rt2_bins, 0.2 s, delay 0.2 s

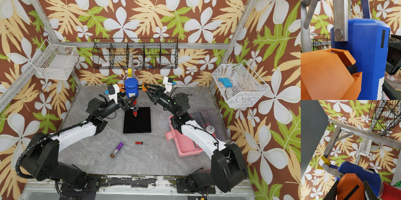R 350 -38 394, 53 80 27, 36 8 -93, 36. L 351 31 352, 50 -82 29, -85 -53 -1, 62. Camera -127 -66 871, 64 1 -77, 2 -100 0

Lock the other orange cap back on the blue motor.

0 128 128 128 128 128 128 191 128 128 128 128 128 127 120
